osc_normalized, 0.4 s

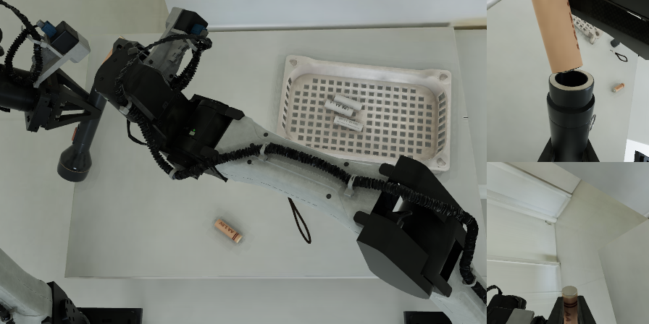R 386 208 204, 82 45 -36, -9 -52 -85, 13. L 324 271 139, 2 -77 -63, -82 -38 43, 21. Camera 1 4 853, 31 5 -95, 1 -100 -5

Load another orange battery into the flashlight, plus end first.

[0.002, 0.001, 0.001, -0.001, 0.000, 0.004, 1.00, 0.002, 0.003, 0.001, 0.005, -0.008, -0.004, 1.00]
